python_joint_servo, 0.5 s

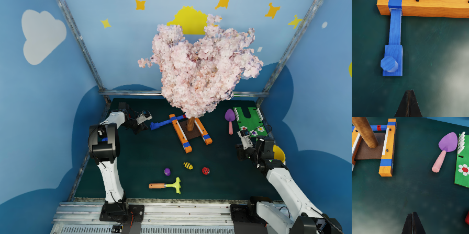R joints 2 56 30 -17 -17 -14, 294 -269 123, 72 26 -64, 33 -94 0, 0. L joints 7 122 89 -43 41 65, 454 243 58, 25 -63 -74, -91 -42 5, 0. Camera -126 62 870, 64 0 -77, 1 -100 1
right.servo_j([0.026, 0.977, 0.529, -0.293, -0.295, -0.250])
right.gripper.move(0.000)
left.servo_j([0.116, 2.131, 1.548, -0.753, 0.714, 1.134])
left.gripper.move(0.000)

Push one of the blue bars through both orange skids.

left.servo_j([0.103, 2.280, 1.633, -0.627, 0.741, 1.121])
